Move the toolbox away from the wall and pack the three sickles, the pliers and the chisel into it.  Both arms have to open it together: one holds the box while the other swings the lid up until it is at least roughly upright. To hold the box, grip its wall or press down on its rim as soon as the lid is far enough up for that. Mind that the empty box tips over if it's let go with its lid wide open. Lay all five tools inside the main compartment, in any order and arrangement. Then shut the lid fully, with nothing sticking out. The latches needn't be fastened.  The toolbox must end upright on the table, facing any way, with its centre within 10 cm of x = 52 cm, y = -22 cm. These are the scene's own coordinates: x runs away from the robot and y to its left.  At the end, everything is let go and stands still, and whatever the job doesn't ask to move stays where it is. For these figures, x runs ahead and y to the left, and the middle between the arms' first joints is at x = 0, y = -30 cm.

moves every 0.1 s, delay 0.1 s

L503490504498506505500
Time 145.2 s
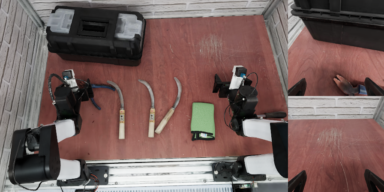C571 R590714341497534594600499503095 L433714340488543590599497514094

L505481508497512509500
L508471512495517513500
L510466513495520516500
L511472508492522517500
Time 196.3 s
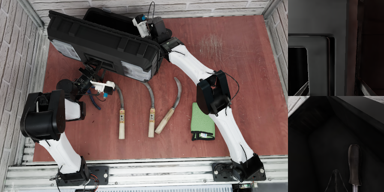C571 R485712387423548542563546563000 L459702352566495575506600501068

R492440527519503519500 L500497500
R493449526518503518500 L500497499
R495452525518503518500 L500497499
R498452523519503519500 L500498500
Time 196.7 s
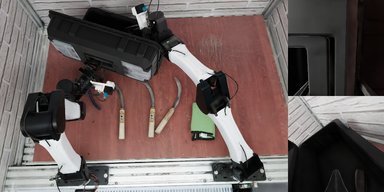C571 R480702394418528550557546568000 L459702352566495575506600501068

R508445517521504520500 L500497500
R518437513524505521500 L500497500
R531439504522506517500 L500497500
R542428496522507514500 L500497499
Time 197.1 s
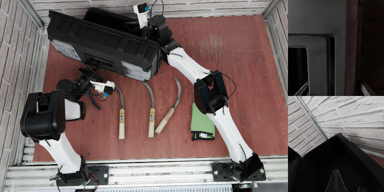C571 R480704396417513554553546571000 L459702352566495575506600501068

R536414497521506512500 L500497500
R524405501522504511500 L500497500
R513415504519503510500 L500497500
R522433496515503508500 L500498499
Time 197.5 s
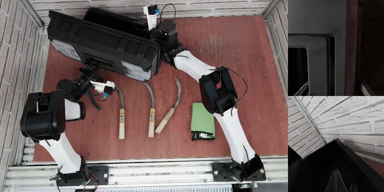C571 R487693396418501557553541574000 L459702352566495575506600501068

R523449495512503506500 L500497500
R534449489511504504500 L500497500
R542441487513505504500 L500498499
R548436482514506503500 L500497499
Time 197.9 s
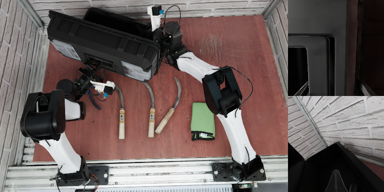C571 R493694393419501559554541573000 L459702352566495575506600501068

R537435489515505504500 L500497499
R526439493515503504500 L500497500
R527448489514503502500 L500497500
R536459481511503499500 L500498500
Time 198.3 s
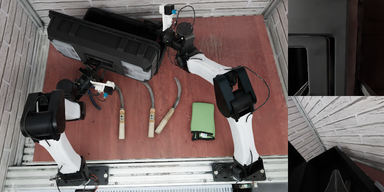C571 R501686390421496562556537574000 L459702352566495575506600501068

R545458477510504498500 L500497500
R540450484512504500500 L500497499
R539447483513503500500 L500497499
R538452480513503499500 L500497500
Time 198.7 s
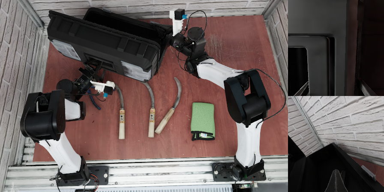C571 R513683384423498564559535573000 L459702352566495575506600501068

R542460475510503497500 L500498500
R536462481510503498500 L500497500
R536460481510503498500 L502492504498499502490
R536463478510503497500 L505486508494498504490
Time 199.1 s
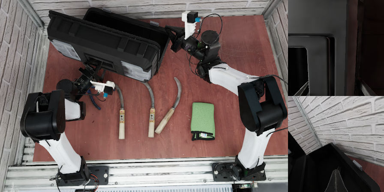C571 R523680378425499566562531572000 L459702352566496575506600501068

R541467474509503495500 L507481512490498506490
R535466480509503496500 L506483512490498505490
R535468480508502496500 L515491510491494504490
R535473477506502495500 L524501505493489504490
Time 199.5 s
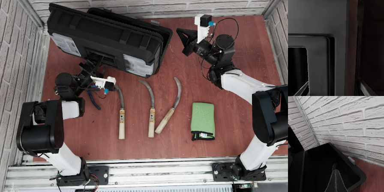C571 R534676372426499568565526571000 L461695354564501577504600496068

R540479472504503494500 L532506503493485504490
R534479477504502495500 L525507501494487504490
R533478477505502494500 L523506498495486503490
R533481475504502493500 L523503497497484503490
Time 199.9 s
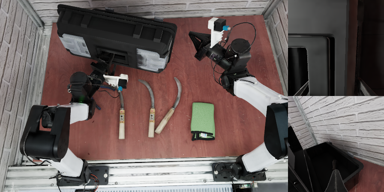C571 R545673366428501570568522570000 L472697353555506583503600491068

R538485471503503492500 L528499496498482503490
R532483476503502494500 L520494498500484503490
R530484475503501493500 L519488499503483503490
R531487473502501492500 L519487501503482503490
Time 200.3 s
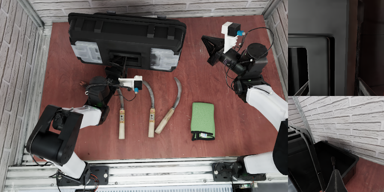C571 R556671359430505572571517568000 L483700351544511589504599486068

R535489467501502491500 L525487501503480503490
R529488472502502492500 L519487505504483503490
R508486476502500492500 L522487508504481504490
R490488480501499491500 L527489509504479504490
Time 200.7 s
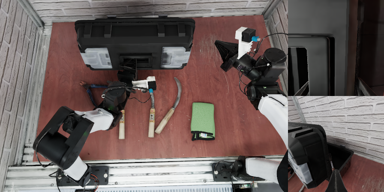C571 R565668352433509574574511566000 L492699348533511594505599487068

R485489482501499491500 L530489509504477504490
R477486488502500491500 L532490508503476505490
R474484495502501491500 L530491508502475505490
R475482500503502492500 L527492508501476505490
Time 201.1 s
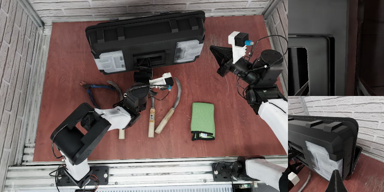C571 R557669347430516570571508570000 L507698350516509598507599490068

R486480502504503494500 L527495507501475505490
R497482503504505496500 L525497507500475505490
R502484503503505497500 L522499507499476505490
R502483502504504498500 L512498504498481505490
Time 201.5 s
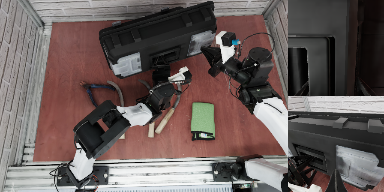C571 R552668347431520570572505570000 L520698352498507600508599493068

R503481502504503499500 L507499503498483505490
R504480502505502499500 L505500503498484505490
R504480501505502499500 L506501504498484505490
R504480501505502499500 L505502503498486506490
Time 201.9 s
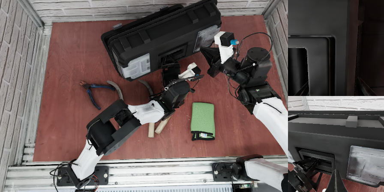C571 R552668347432520570572504569000 L525698354488507599509599494068

R503482501505502500500 L503501501498487506490
R503487499504501500500 L502500500498488506490
R502491499 L502499500498489505490
R501494499 L501501500498490506490
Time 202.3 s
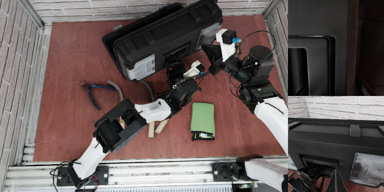C571 R552664348433518572573502568000 L528699354482507598509599495068

R501497500 L500503499498491506490
L499503499498492505490
L497501499498492505490
L496499499498493506490
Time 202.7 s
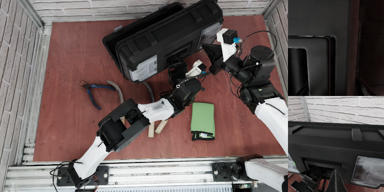C571 R552664348433517572573501568000 L529700355480507598510599495068

L496499499498494506490
L496499499498494506490
L496499499498494506490
L496499499498494506490
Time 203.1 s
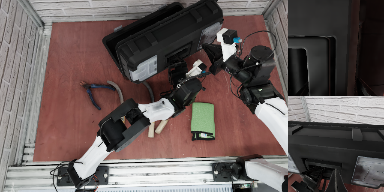C571 R552664348433517572573501568000 L529700355478506597510599496068

L496500498497495506490
L496501498497496505490
L495504498497497505490
L495505498497498505490
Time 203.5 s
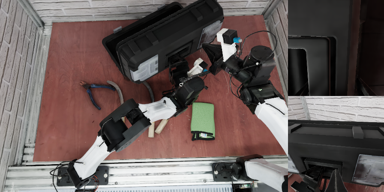C571 R552664348433517572573501568000 L529699355475506597510599496068

L495505499498499505490
L495504500498499505490
L496504500498499505490
L496504499498499505490
R495502512 L497504499498499505490
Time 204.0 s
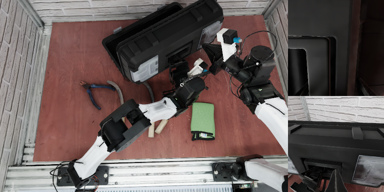C571 R552664348433517572573501568000 L529699354475507597510599496068

R490504521499501500500 L497503499498500505490
R490505522 L498504499498500505490
R489508523 L499504499498500504490
R490507520499502500500 L499504500498501504490
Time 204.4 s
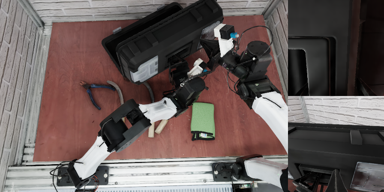C571 R550664352433517572573500568000 L529699354474506596509599496068

R491505521 L500504500498501504490
R491506519 L500504500498501504490
R494505514 L501502500498501503490
R494506512 L502503501499502502490
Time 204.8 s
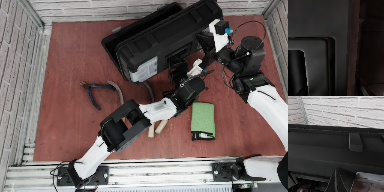C571 R548664357434517573574499567000 L528699354473507596508600496067

R494505511 L503503501499502501490
R493506513 L504503501499502500490
R493507513 L505504501499502499490
R493508513497501501500 L506504501499503498490
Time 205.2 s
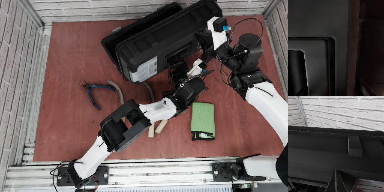C571 R547664359434516573574499567000 L528700354473507596508600495067

R494508512497502501500 L506504501499503498490
R496507510498502501500 L506503501499503498490
R498507508 L508502499499503498490
R498506508 L508502499499503498523
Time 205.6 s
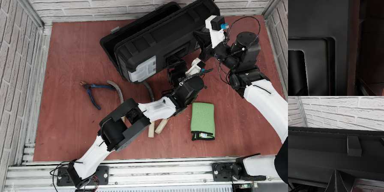C571 R546665361434517573574500567000 L527700355472507596509599495067

R498506507 L509501499500503498523
R498506507 L509500499500503498520
R498506505 L510505500500505496500
R499506503 L508510501499505497500
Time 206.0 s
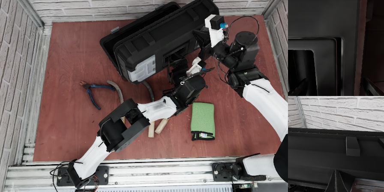C571 R546665362435516574575500566000 L527698354471507596507600495089

R499505501 L506511501499504497500
R499503500 L504510502499503498500
R499503499 L503509501
R499502499 L502508501
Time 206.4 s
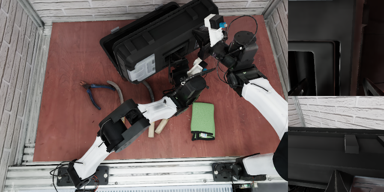C571 R546666363435516574575500566000 L529698354474508596510599495089

R499503499 L500507501
R499503499 L499507500
R499503499 L499507500
R499503499 L499507500
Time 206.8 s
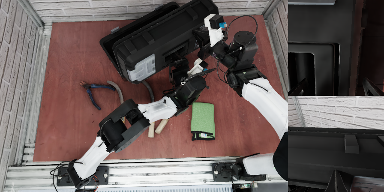C571 R545666363435517574575501566000 L529698355475508596511599495089

R499502499 L499506500
R500502499 L499506500
L499506500
L499506500
L499506500
L499505500
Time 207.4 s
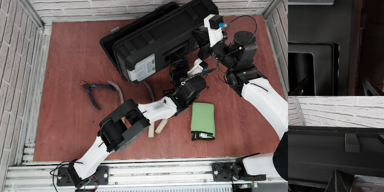C571 R545666362435517574575501566000 L529699355475508596511599495089

L499503500
hold
hold
hold
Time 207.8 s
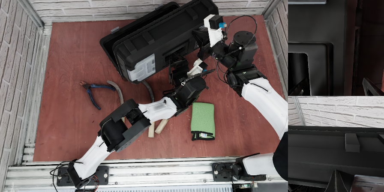C571 R545666362435517574575501566000 L529700354475508596510599494089

L500500499500501500500
L501500497500502500500
L503498493501504499500
L505494490502505498500
L507490485502507497500
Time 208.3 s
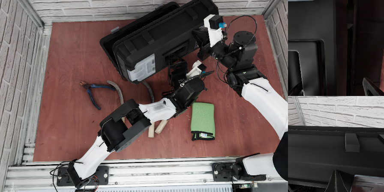C571 R545666362435517574575501566000 L529702354477508597510599494089

L509490479501509499500
L512490471501510499500
L514490466501510499500
L516490462501509499500
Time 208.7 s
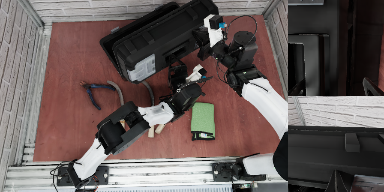C571 R545666362435517574575501566000 L529701348483507598510599494090

L518491459501509499500
L516493460499508497500
L510488464498505492500
L501484475494502483500
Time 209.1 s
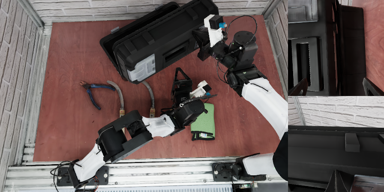C571 R546666362435517574575501566000 L535706335493511599504599490090

L495485480491500478500
L490493481487499476460
L488503478484500476460
L487511476482500477480
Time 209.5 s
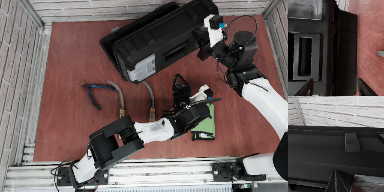C571 R546666362435517574575501566000 L535704329497522598523595480050

L487513475481499477500
L487512476480498477500
L487510477480497477500
L487509477479497477500
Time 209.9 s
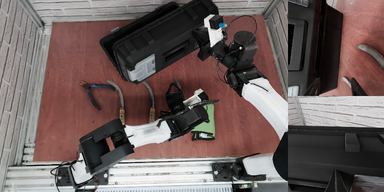C571 R546666362435517574575501566000 L532710322502540592540584463050

L488508478479496477500
L489508478479495477500
L490508478479495478500
L490507478479494479500
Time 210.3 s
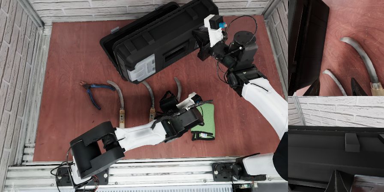C571 R546666362435517574575501566000 L531715314509557582555565448050

L490505478479493479500
L492502478479493479500
L493501477479493479500
L494498476479493480500
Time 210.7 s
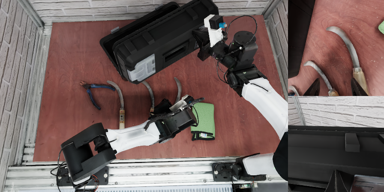C571 R546666362435517574575501566000 L529718307516571569568543440050

L495497476479493480500
L497493483485494485500
L497492484486494486500
L497492486487495487500
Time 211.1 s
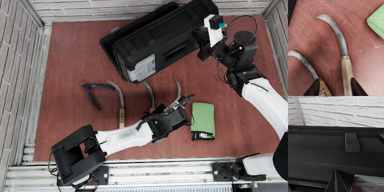C571 R546666362435517574575501566000 L528718301524579557576522438050

L496492485487495487500
L497490490491496490500
L499490493493496492500
L499493494494497493500
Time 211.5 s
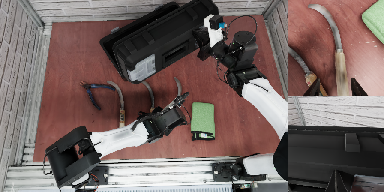C571 R546666362435517574575501566000 L527718298529582549579509439050

L497495495495497493500
L497496495495497493500
L500492497497497492500
L504487500499497492500
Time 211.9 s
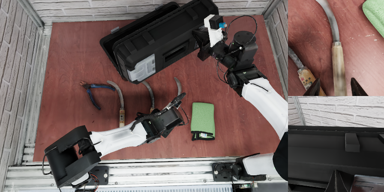C571 R546666362435517574575501566000 L526722295529585543580503440050

L504484502500497493500
L504483504501498494500
L503483504502498495500
L503483505502498495500
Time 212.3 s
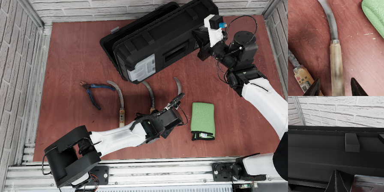C571 R546666362435517574575501566000 L526722295531585542580501440050

L503483505502498495500
L503485504502499496500
L502491503501499497500
L501497501
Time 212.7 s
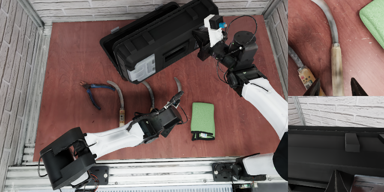C571 R546666362435517574575501566000 L526718296533583544581498441050

hold
hold
hold
L504506502
L506512503500499500500
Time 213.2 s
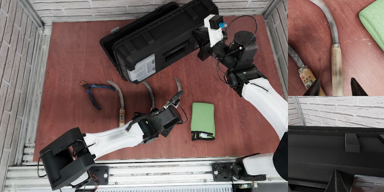C571 R546666362435517574575501566000 L527717296534583544581498442050

L507519504500498500500
L506526504499497501500
L504528503499497501500
L503527503
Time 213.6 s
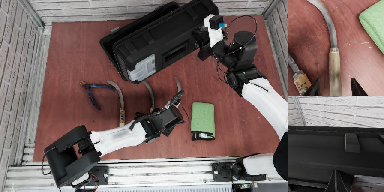C571 R546666362435517574575501566000 L529721297534583545582496443050

L501525502
L498527501
L496527500500499503500
L495526500500499503500
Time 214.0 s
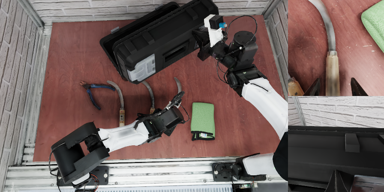C571 R546666362435517574575501566000 L530725298536582545583495444050

L495521500500499503500
L495517500500499504500
L495514500499499504460
L494514499499499504460
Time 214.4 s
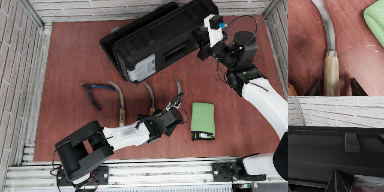C571 R546666362435517574575501566000 L531727298536581546583495444031

L494514499499499504469
L494514499499500504478
L494513499499500504478
L494513499499500504478
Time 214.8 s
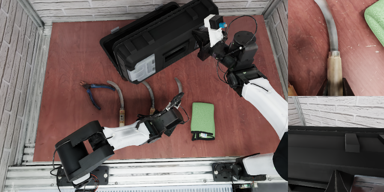C571 R546666362435517574575501566000 L531727298536581546583495445023

L494508498499500504490
L494503498499500504490
L481484495497501506490
L468464491495502507490
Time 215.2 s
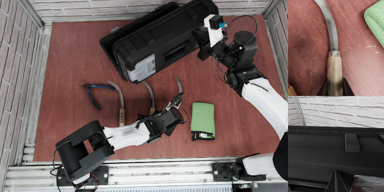C571 R546666362435517574575501566000 L531727298536581546583495445023

L457459488492503507490
L454460485492505505490
L456472483491507505490
L462487480491507507490
